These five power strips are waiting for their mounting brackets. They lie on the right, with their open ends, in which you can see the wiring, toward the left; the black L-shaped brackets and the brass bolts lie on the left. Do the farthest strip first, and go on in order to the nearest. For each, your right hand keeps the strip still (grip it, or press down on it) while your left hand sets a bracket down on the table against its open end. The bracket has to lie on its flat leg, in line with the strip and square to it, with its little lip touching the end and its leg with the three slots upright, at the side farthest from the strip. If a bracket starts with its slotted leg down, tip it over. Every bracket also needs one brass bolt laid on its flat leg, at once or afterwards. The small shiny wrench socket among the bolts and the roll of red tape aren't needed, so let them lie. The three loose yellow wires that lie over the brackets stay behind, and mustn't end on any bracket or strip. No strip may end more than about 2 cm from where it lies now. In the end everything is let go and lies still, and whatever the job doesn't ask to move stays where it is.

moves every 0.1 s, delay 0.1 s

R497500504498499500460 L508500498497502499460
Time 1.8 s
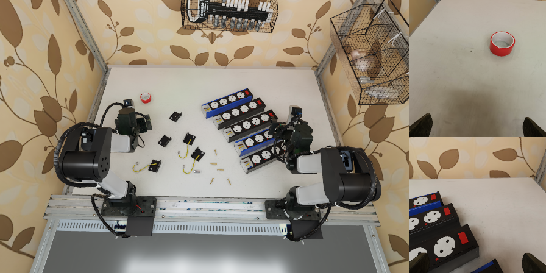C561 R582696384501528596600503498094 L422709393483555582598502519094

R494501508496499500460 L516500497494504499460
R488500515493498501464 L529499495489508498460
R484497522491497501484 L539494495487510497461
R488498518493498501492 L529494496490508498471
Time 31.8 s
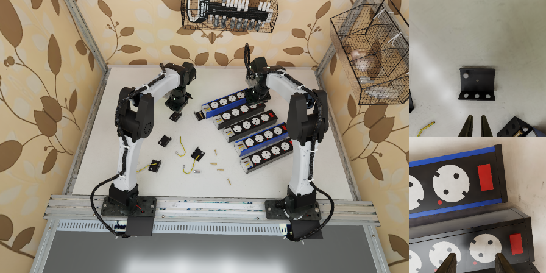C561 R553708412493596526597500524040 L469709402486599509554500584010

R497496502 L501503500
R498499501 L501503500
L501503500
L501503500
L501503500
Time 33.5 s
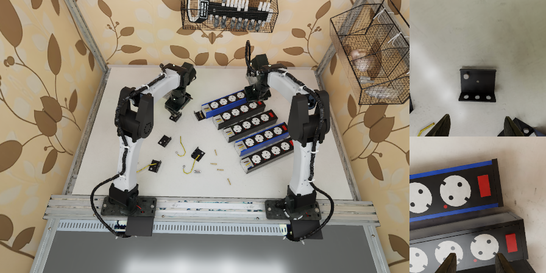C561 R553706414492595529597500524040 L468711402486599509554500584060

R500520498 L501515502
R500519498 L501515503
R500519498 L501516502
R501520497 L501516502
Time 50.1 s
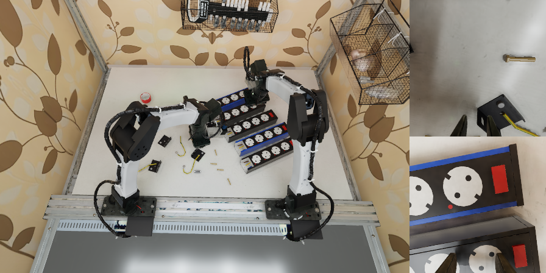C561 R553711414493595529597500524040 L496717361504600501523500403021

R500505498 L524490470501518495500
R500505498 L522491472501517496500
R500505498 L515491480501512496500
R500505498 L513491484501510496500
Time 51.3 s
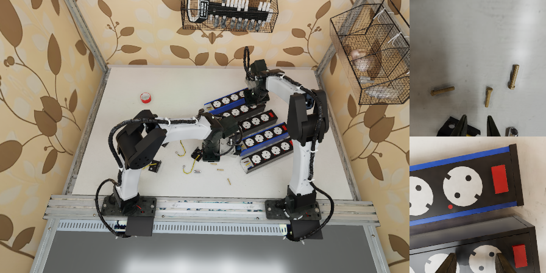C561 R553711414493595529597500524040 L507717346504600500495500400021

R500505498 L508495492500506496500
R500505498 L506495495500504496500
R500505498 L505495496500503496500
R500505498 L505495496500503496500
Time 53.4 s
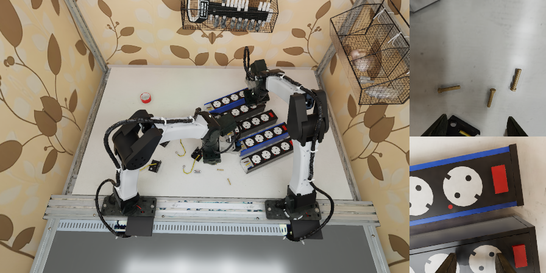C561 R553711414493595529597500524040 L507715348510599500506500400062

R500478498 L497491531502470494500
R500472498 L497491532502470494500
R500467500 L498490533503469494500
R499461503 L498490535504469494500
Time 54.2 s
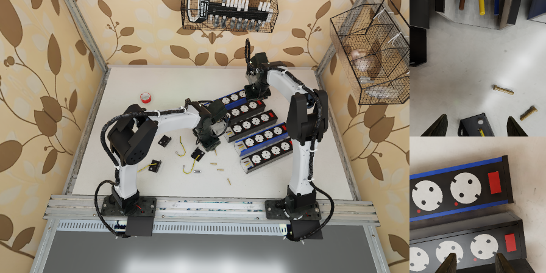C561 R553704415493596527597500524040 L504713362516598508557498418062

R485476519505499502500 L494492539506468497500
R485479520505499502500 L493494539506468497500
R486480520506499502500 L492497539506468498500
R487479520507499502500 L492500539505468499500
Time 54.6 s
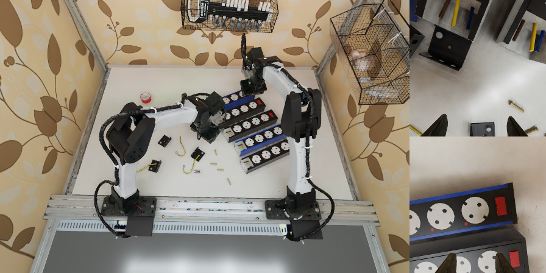C561 R548703421492595529597500526040 L503710371517597517577498436062

R486479519507499502500 L491502539505468500500
R487481518507499502500 L490504538505467500500
R489483517507499502500 L488504537505467501500
R492486514506500502500 L487503537505467501500
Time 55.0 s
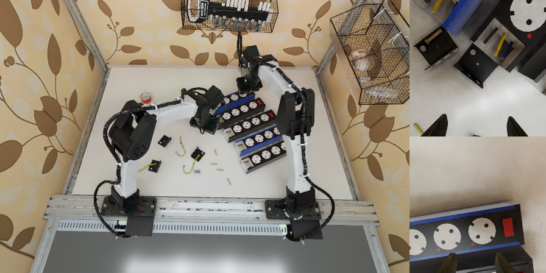C561 R545704426491594532596501527040 L502708380513596524591498459062

R493487513506500502500 L486503536504468502500
R494482513507500502500 L486505527503475503500
R494481512507500502500 L486506523502477503500
R495479511508500502500 L486507520502479504500
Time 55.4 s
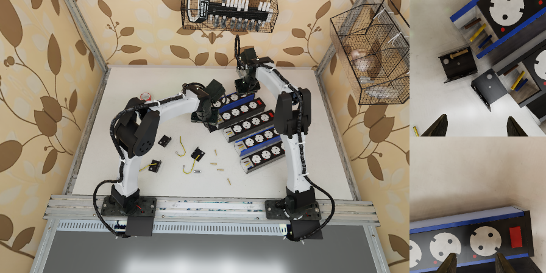C561 R544708427491595531596501527040 L501707388509595531598496483062

R495480510508500502500 L487507521502480504500
R496481509507500502500 L487507518502484504500
R498483506505500502500 L486508516501486504500
R498482506505500502500 L486508515501486505500
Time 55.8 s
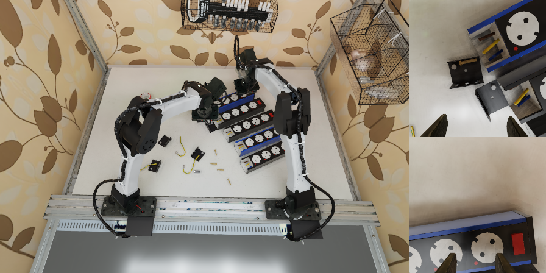C561 R543709428490594533596501527040 L501707391505594533600496497062

R498484505505500501500 L487507517502486505500
R498484505505500501500 L488508515502487505500
R498485504505500501500 L487508514501488505500
R498484505505500501500 L487508515501488505500
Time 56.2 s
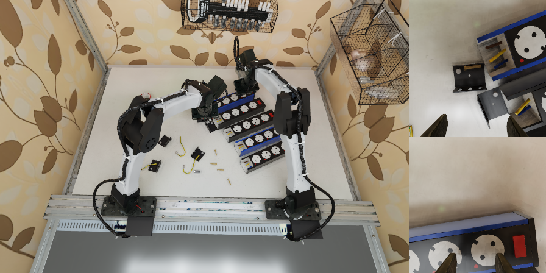C561 R543710429490594533596501527040 L500706394502594534600496505062

R498483505505500501500 L487508513501489505500
R498480506505500502500 L488508511501491505500
R498479506505500502500 L488509508501493505500
R498480505505500501500 L489508508501495505500
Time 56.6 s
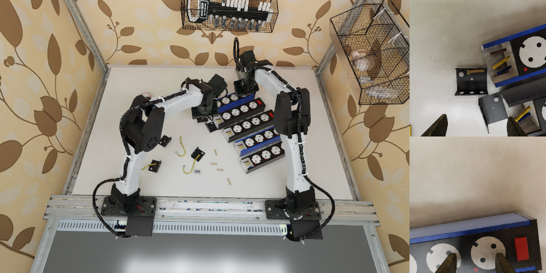C561 R543711429490594533596501527040 L499706395500594534599496511062

R498480505505500501500 L490509508501495505500
R499480505505500501500 L490509508501496504500
R499480504504500501500 L491508507500496504500
R498481504504500501500 L494504505500497502500
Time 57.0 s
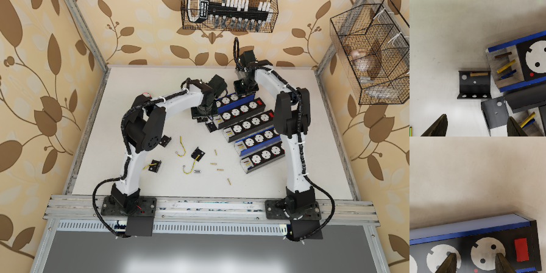C561 R543711429490594533596501527040 L498708396497594534599499513062

R499481504504500501500 L497500503
R499482504504500501500
R499482503504500501500
R499485503503500501500
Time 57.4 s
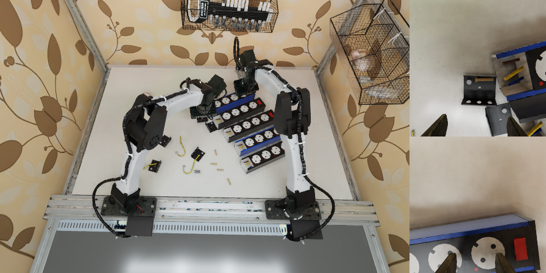C561 R543710429490593534596501527040 L497709397494594535599500516062

R500491502
hold
R501505498
R501506497
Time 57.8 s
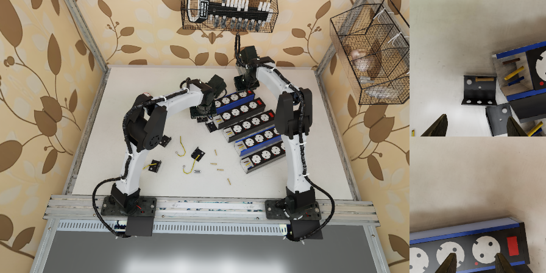C561 R542705431489592538596501527040 L497709397494594534599500516062

R501506497
R501505498
R501505498
R501505498
R500505499
R500504499
R500504499
R500508499 L501505499
R501511499 L501510499
R501516499 L501518499
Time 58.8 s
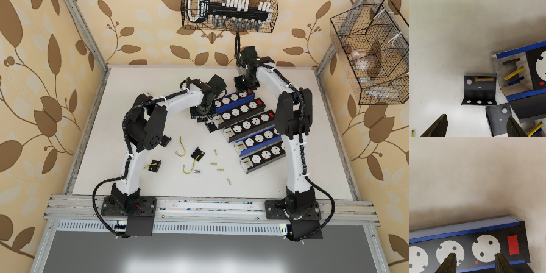C561 R542706430489592537596501527040 L497709397494594535599500516062

R500516501 L501523499500501500500
R499512504 L501522500
R499509505 L502522501
R499510505 L502521501
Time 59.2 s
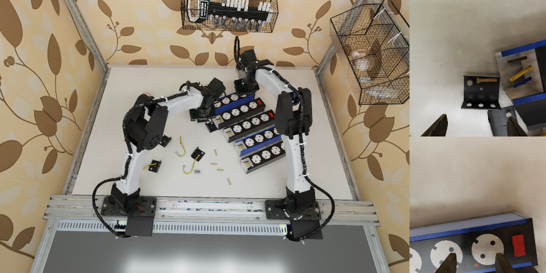C561 R543709429489593535596501527040 L496712397494594535599500516062

R499511503 L502522501
R499510503 L501523500
R499508504 L501520499
R499509504 L500520499
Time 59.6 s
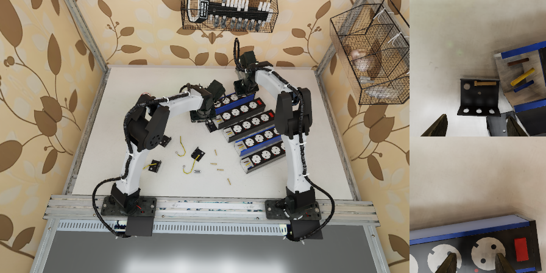C561 R543711429489593536596501527040 L497715397495593535599499516062

R499510504 L501520499
R500511503 L500520499
R500510502 L500519498
R500509502 L500516498
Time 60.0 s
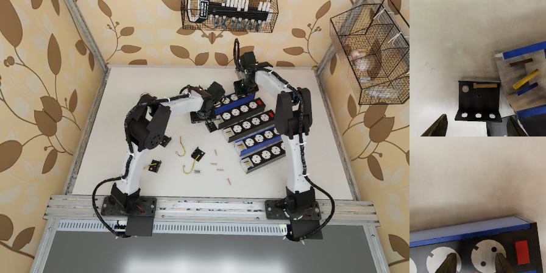C561 R542711429489592537596501527040 L497717397495593536599499516062

R500509502 L500514499
R500509501 L500513498
R500509501 L500513498
R500509501 L499512498
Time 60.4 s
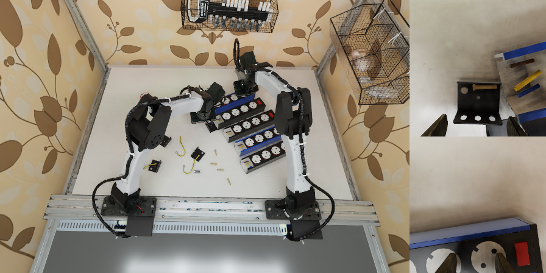C561 R542711430489592537596501527040 L497718398495593536599499516062

R501508499 L500507498
R501508498 L501502499
R501508498
R501508498
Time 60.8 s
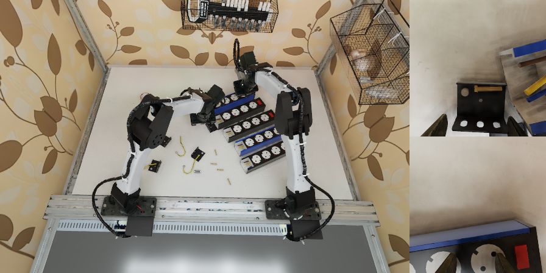C561 R542711431489592538596501527040 L496721397494594535599500516062

R501508497
R501508497
R501508497
R501508497 L501499500500501500477
R501508497 L500499500500501500477
R502508497 L500499500500501500488
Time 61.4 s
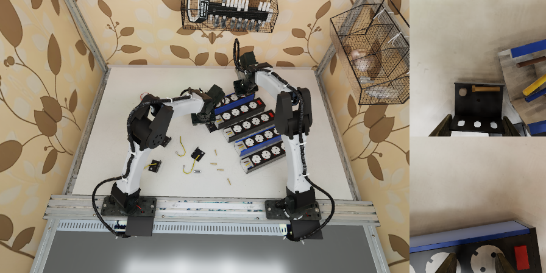C561 R542711431489591539596500527040 L497721397495594535599500515051

R501508497 L500499499500500500491
R501508497 L500499499500500500491
R501508497 L500500499500500500490
R501507497 L498494500
R501507497 L497488499
R501508497 L493480498500502500490
R501508497 L489471497500505500490
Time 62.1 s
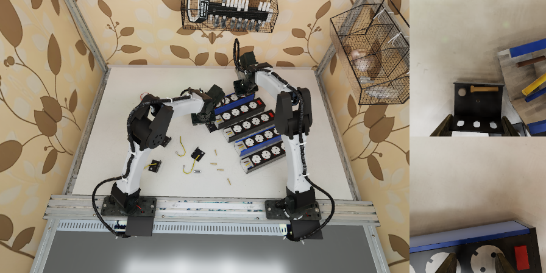C561 R542711431489591539596500527040 L497721397495594535599501514050

R501508497 L484467497500508500490
R501508497 L481466499501511499490
R501508497 L485472502502515499490
R501508497 L490479503502519499490
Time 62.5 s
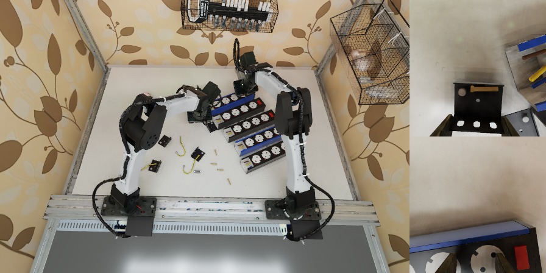C561 R542711431489591539596500527040 L492716396496594533600502507050

R501508497 L497485506502523498490
R501508497 L502487509503526497490
R501507497 L504486511504527497490
R501508497 L505484512505528496490
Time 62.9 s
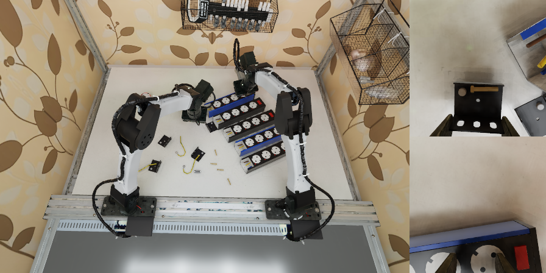C561 R542711431489591539596500527040 L489716396502595530599503486050

R501508497 L506483513506529496490
R501507497 L506482513506529496490
R501508497 L507482513506530496490
R501508497 L507482513506530495490
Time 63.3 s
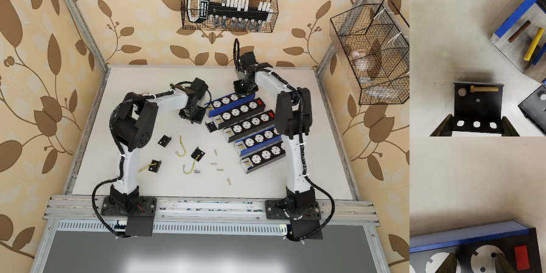C561 R542711431489591539596500527040 L489717397510596528592502460050

R501508497 L507483513505530495490
R502508497 L507484513505530495490
R501507497 L508485514505530496490
R501508497 L508487513505530496490
